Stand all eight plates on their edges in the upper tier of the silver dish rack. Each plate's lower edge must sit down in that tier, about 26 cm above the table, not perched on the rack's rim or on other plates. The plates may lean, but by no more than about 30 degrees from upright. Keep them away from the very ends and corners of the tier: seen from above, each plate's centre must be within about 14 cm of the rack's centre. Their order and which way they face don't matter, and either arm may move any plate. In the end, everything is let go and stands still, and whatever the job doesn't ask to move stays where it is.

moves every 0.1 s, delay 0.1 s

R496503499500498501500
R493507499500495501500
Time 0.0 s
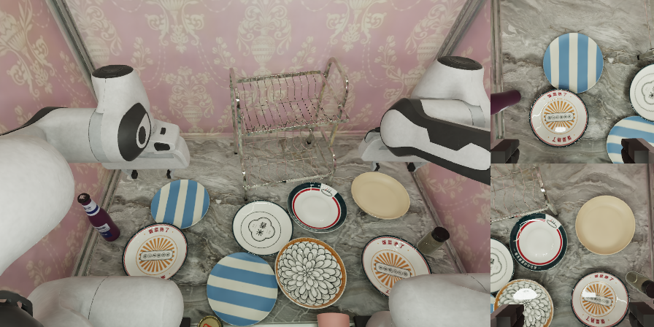C550 R591642364498600498600502499079e594556250 L441644361500600496600500501078e441556248

R484515497500489503494
R476523495500484505494
R468533493500480507495
R464539492499478508500
R473533494498483507500
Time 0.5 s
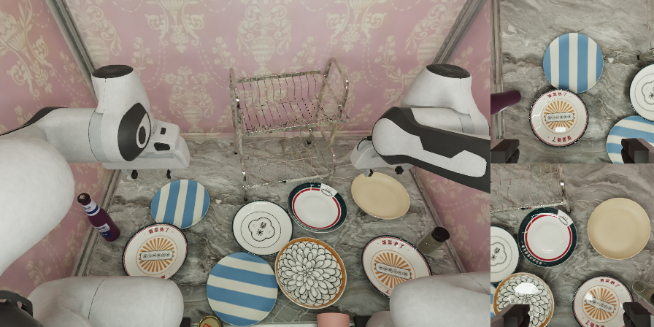C550 R585646363496600499599504514067e596556250 L441644361500600496600500501078e441556248

R474535494497482507496
R473536494497480508500
R478531495498484507500
R476535493497483507500
R475538491496481507500
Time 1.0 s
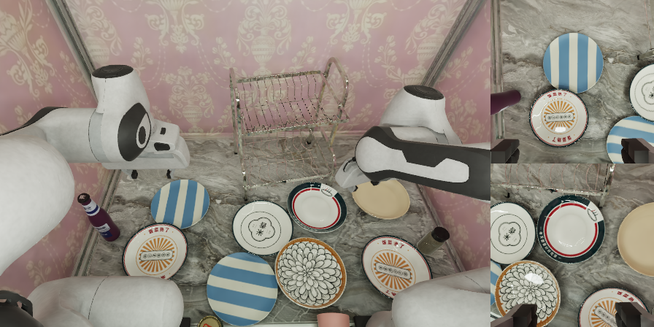C550 R575656360490599496592510537059e600554256 L441644361500600496600500501078e441556248

R480532492497485506500
R481536489496483506494
R482539486496481507494
R484543482495479507492
R486545480495479507500
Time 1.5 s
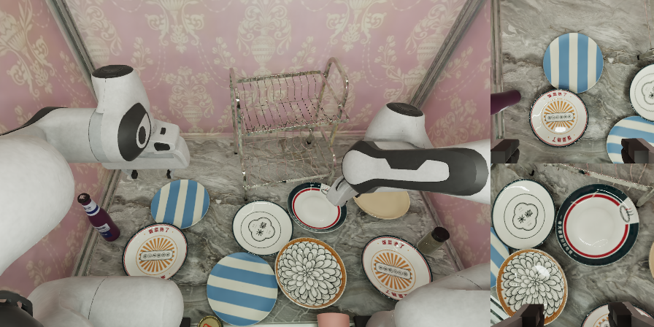C550 R568666356486599490581517557049e601552264 L441644361500600496600500501078e441556248

R488548479495481506495
R490549480496482505500
R494538486497488503500
R495537488497492502500
R495534491498495501500
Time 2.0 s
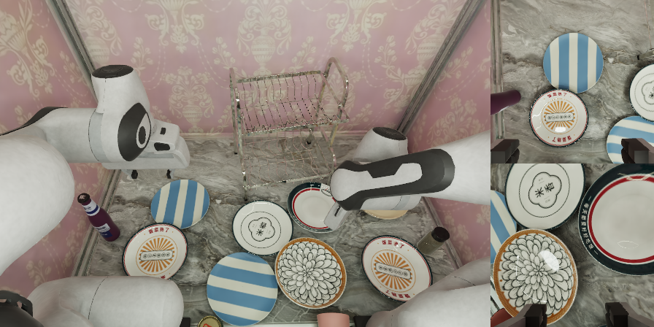C550 R564680349484597483565524572044e599550276 L441644361500600496600500501078e441556248

R496530493498496501500
R497529493
R498527494
R499525495
R500522496
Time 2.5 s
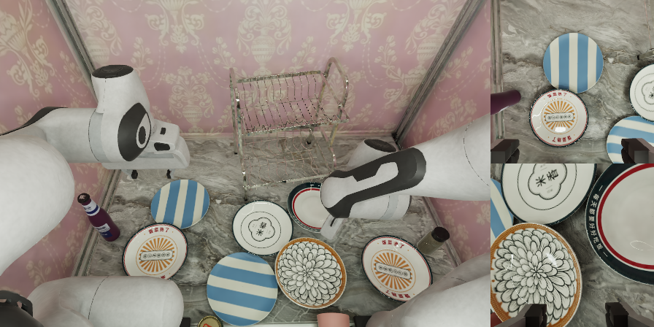C550 R562689347484597481562525574044e595550286 L441644361500600496600500501078e441556248

R501518497
R501516497
R501516497
R501516497
R501517497
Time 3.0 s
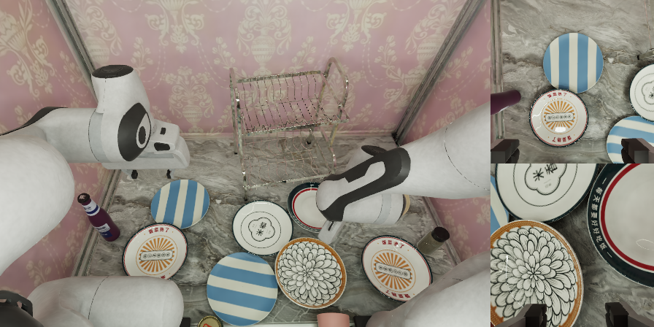C550 R561692346483597480562526574044e592550290 L441644361500600496600500501078e441556248

R501515498
R502513498
R502510499
R502509500
R502508500
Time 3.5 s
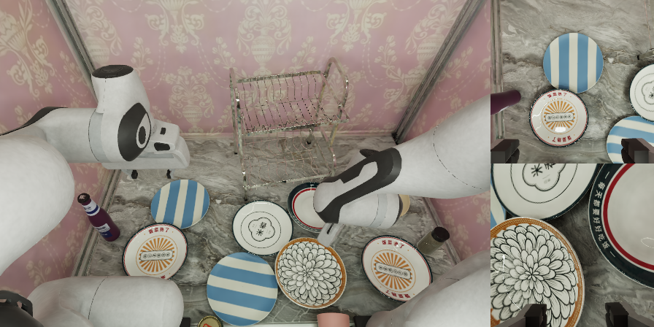C550 R561694345484597480562526574044e590550293 L441644361500600496600500501078e441556248

R502507501
R502507500
R501505500
R500503501
R499501502
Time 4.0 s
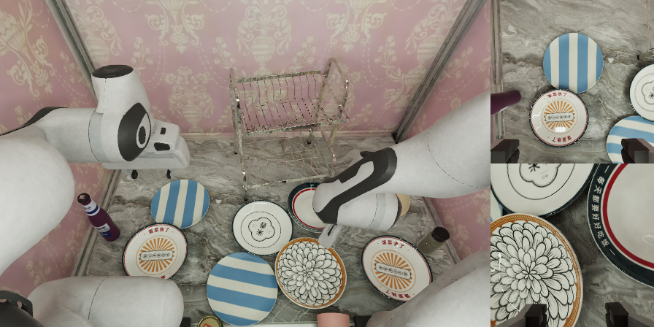C550 R562696345484597480562526574044e589551294 L441644361500600496600500501078e441556248

R499499502
R499498502
hold
hold
hold
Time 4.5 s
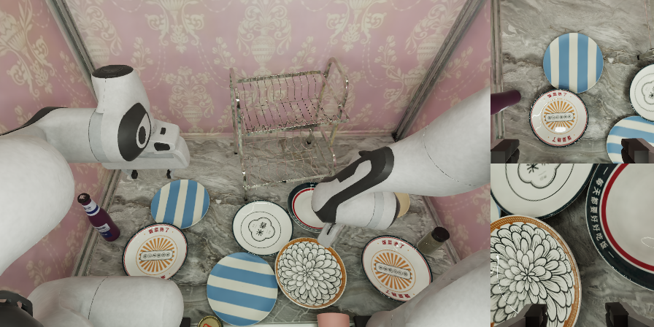C550 R562696346484597480562526574044e588551296 L441644361500600496600500501078e441556248

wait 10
R499505498
R498510498
R496518496
R495525495
R496530496
R496531497501499497500
R497526500501499497500
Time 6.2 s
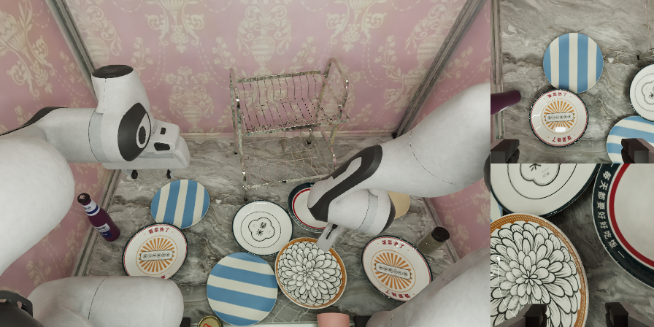C550 R561700343480596480562528573044e585552299 L441644361500600496600500501078e441556248

R497524501501499497500
R497521501501499497500
R497519501501499497500
R498518500501499497500
R498517499501499497500
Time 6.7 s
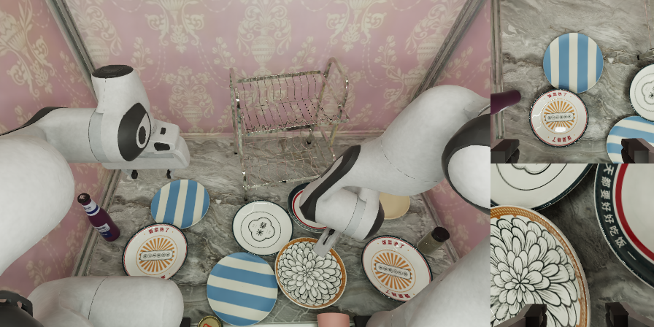C550 R560706342480596480562528573044e578555305 L441644361500600496600500501078e441556248

R499516499501499497500
R499514500501499497500
R499513500
R499511501
R500510501
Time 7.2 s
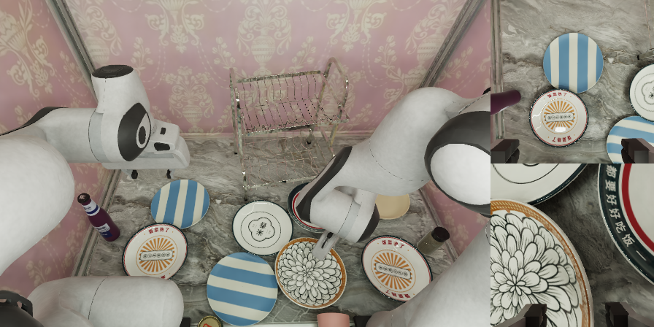C550 R559709342481596479562528573044e575556308 L441644361500600496600500501078e441556248

R500509502
R500508502
R500507502
R500507502
R500507501
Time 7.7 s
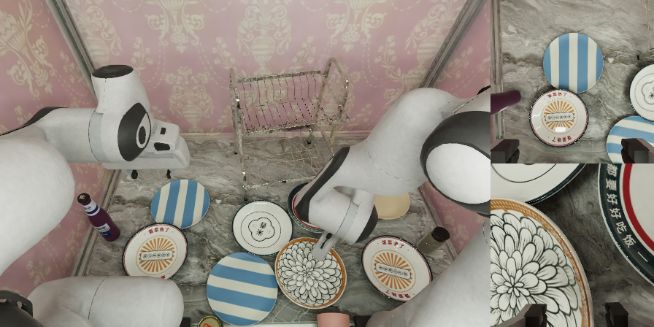C550 R559709342482596480562527574044e574557309 L441644361500600496600500501078e441556248

R501506501
R501504501
R501501501
R501499501
R500497501
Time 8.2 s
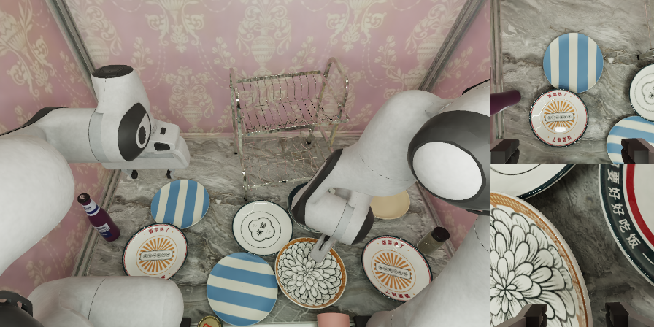C550 R559711342484597480562526574044e572558311 L441644361500600496600500501078e441556248

R500497500
R500497500
R499497499
R499497499
R499497499
R500497500
R500497500
R500497500
R500497500
R500497500
R500498499
R501498499
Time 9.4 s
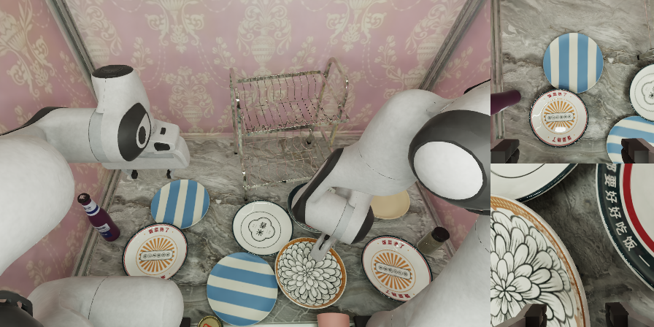C550 R559711342483597480562526574044e573558311 L441644361500600496600500501078e441556248

R501499498
R501500497
R501500497
R501500497
R501500498
R501500498499500500460
R501500498499500500460
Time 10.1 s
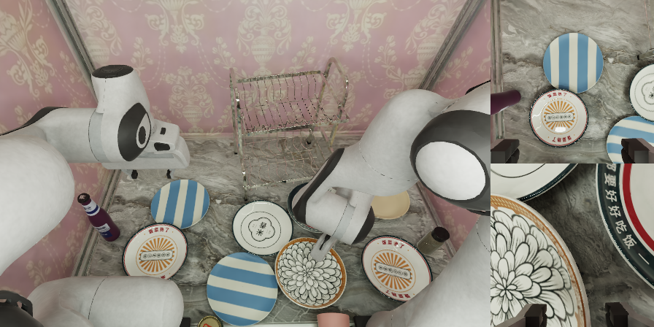C550 R559711342483597480562526574036e573558311 L441644361500600496600500501078e441556248

R498494502499500500472 L503505499500498501500
R496488506500500500490 L506511499500496502500
R495482510500500500490 L513524497500491505493
R494477513500501500490 L520536495501487507493
R495481512 L517533496500489506500
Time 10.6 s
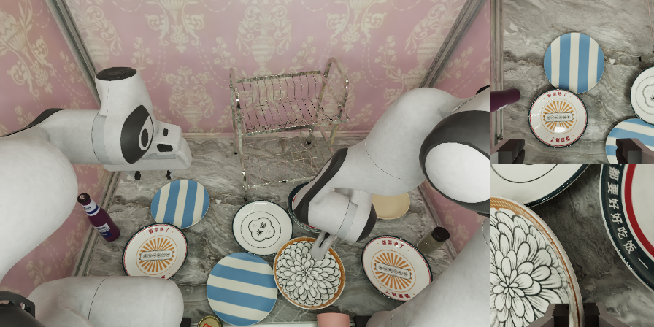C550 R558708343483596479561527575009e576556308 L443647360498600497600502507068e442556249

R495481511 L517538495499488506496
R495481511 L517541495499486507495
R495483510 L517542496499485507500
R494480512502501498493 L518547495499484508496
R493478514502501498493 L516549495498483508494
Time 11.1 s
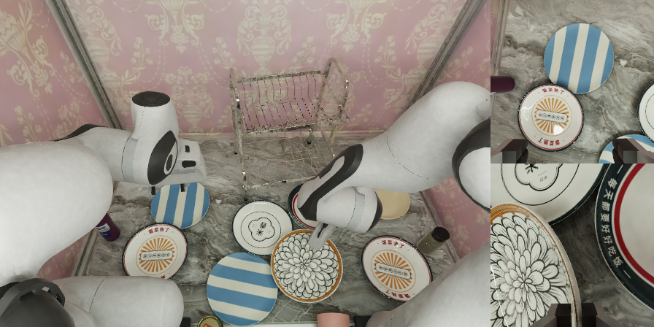C550 R556702346483596479561527574007e581553303 L449658358490599496597510521061e445554254

R493479514502501498494 L513546496498485507500
R492475515503502498494 L509548496497484507496
R491472518503502498494 L507550497497484508494
R492475517503502498494 L504543498498487507500
R490471519504502498494 L502545498498489506500
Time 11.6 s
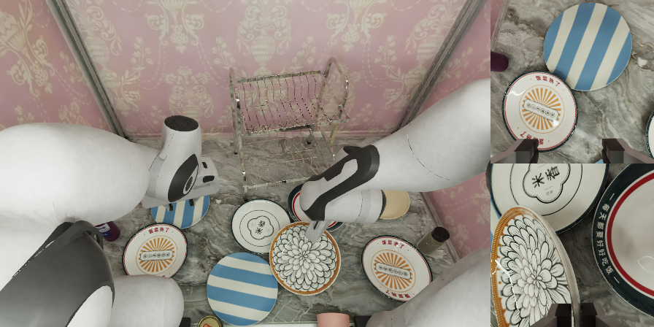C550 R554695350486597482561523576006e586551297 L455673356483598492590519539050e448551267

R489468523505502497494 L500547498498489506500
R487463525506501495494 L497547497498491504500
R485460525508501494494 L496547496498494503500
R484457524510501492494 L495544496498496501500
R484455522511501491494 L495540496498498500500
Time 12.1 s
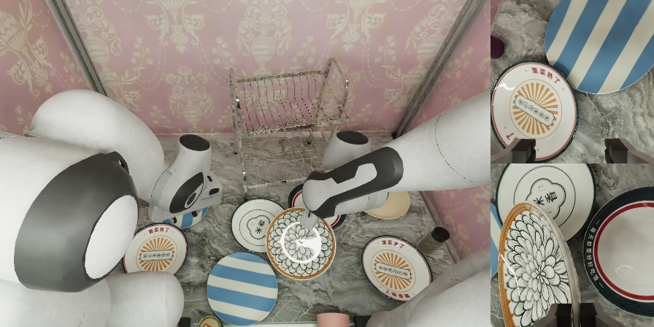C550 R551684356491599489563514577006e591550289 L454688355477597489584525548052e449550284

R485453520512501490494 L496534496
R486450520513501490494 L498530497
R487448519513502490494 L500521499
R488446519513502491494 L501513500
R490454516511502493494 L502508502
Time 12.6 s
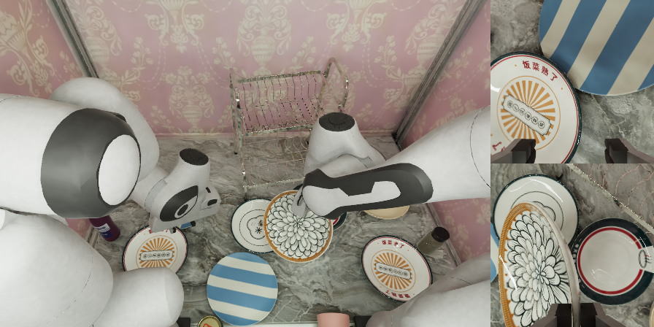C550 R547669361503600503564496577006e595550278 L452698353477596487584526548052e446552298

R490453515510502493494 L501505503
R491451513509503494494 L501504503
R491455512508504494494 L501504503
R490451512508505495494 L501504502
R490448512508506495494 L502504501
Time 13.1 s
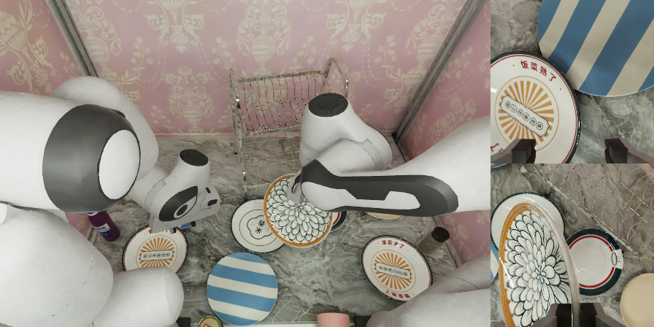C550 R545654364511599512565483574006e598551268 L452698353477597488584526548052e445552299

R491451512508505496494 L502503500
R491448512508506496494 L502502500
R491447512508506496494
R491449511507506496494
R490447511507507496494
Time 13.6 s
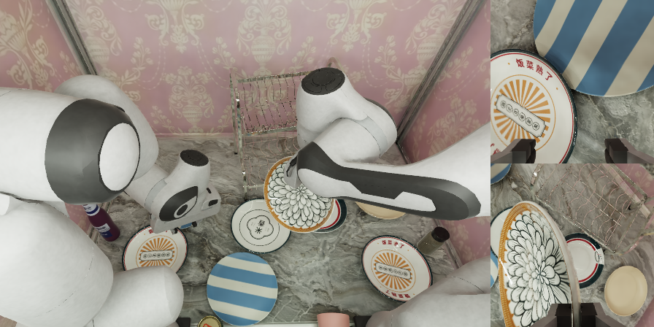C550 R544638365517597518569475568006e599552262 L453699354478597487584526548052e444552302

R489446511507507496494
R489447511507507496494
R489445512508508496494
R490444512508508496494
R490444512507508496494
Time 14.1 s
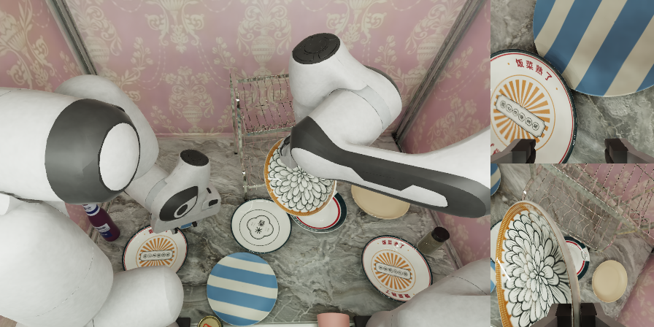C550 R542620367524594522574467559006e599553258 L453699354478597487584526548052e444552302

R491443513507508496494
R491442514507508496494
R492442516507508496494
R492443518507509496494
R492444521506509496494
